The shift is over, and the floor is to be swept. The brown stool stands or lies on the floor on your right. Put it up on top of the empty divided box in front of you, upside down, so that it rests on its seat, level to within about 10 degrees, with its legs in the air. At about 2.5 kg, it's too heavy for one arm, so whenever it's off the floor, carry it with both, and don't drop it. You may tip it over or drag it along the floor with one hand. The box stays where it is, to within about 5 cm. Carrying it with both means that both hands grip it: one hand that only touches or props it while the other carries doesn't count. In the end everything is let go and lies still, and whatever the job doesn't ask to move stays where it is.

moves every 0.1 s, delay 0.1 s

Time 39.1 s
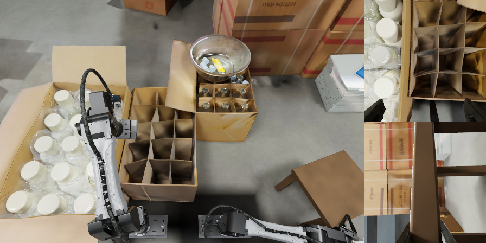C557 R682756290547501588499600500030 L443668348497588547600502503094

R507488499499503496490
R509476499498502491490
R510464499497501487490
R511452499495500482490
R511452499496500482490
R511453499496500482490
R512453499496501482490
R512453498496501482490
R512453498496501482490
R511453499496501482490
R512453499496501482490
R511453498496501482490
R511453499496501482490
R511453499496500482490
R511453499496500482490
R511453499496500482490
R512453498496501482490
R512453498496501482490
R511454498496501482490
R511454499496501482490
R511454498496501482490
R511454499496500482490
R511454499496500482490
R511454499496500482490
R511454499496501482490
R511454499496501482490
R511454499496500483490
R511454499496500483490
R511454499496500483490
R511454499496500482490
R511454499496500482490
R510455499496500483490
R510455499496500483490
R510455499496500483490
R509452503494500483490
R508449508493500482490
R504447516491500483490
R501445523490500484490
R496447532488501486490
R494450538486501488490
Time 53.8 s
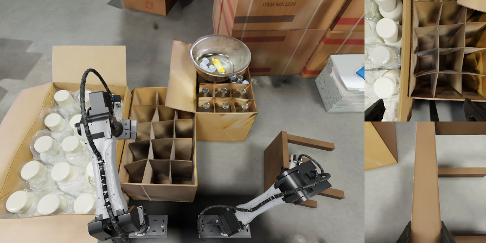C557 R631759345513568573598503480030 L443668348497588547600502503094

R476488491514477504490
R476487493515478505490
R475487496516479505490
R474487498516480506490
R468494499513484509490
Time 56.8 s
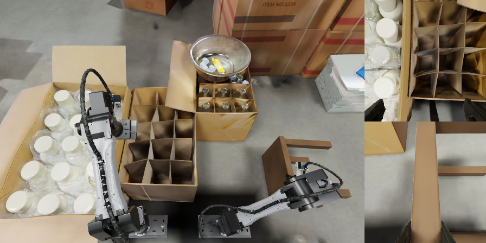C557 R634759337501568573600503496030 L443668348497588547600502503094

R459518495500497517490
R460519495499497517490
R460518495499497518490
R460518495498497518490
R470514495498501516540
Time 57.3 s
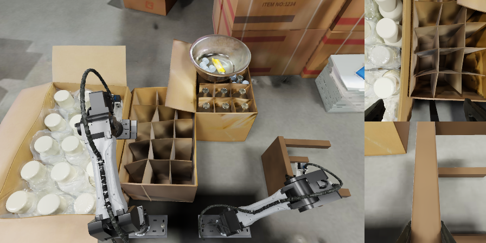C557 R633759337500567574600503497030 L443668348497588547600502503094

R479510495497504515540
R480507492497505516540
R482504489496506517526
R482499484496507518521
R483493480496508519510
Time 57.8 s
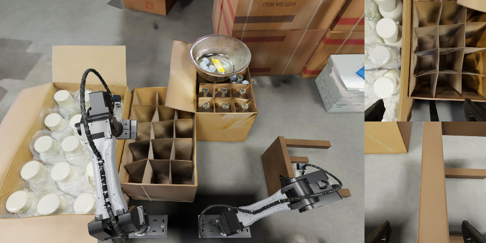C557 R632759336499567574600502500088 L443668348497588547600502503094

R497482476495514520500
R511471474493519519500
R523471479492523517500
R527477484491525515500
R521489488491525516500
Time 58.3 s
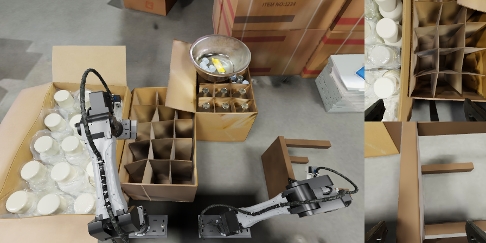C557 R642751329506568573599503489092 L443668348497588547600502503094

R521496489491527516500
R526497489492530515500
R521498491493527514500
R523501491494529514500
R523505490494532515500
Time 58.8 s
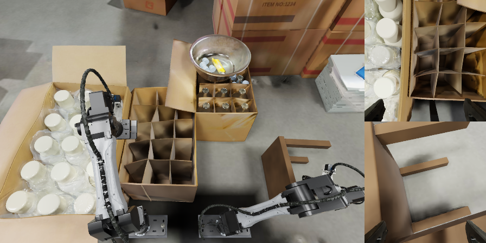C557 R655746327522572566595501468092 L443668348497588547600502503094

R525509490494535516500
R524513492495536517500
R520519492495537518500
R516523491496538518500
R514523489496538517500
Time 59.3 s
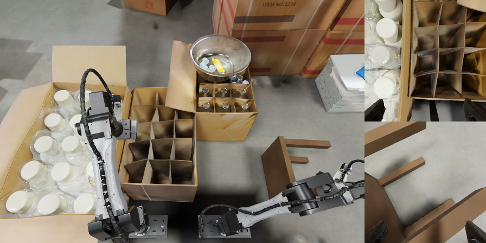C557 R669744326538575554581501442092 L443668348497588547600502503094

R514523488497539516500
R514522488497539515500
R512523487497539514500
R509523487497539513500
R505524487497539513500
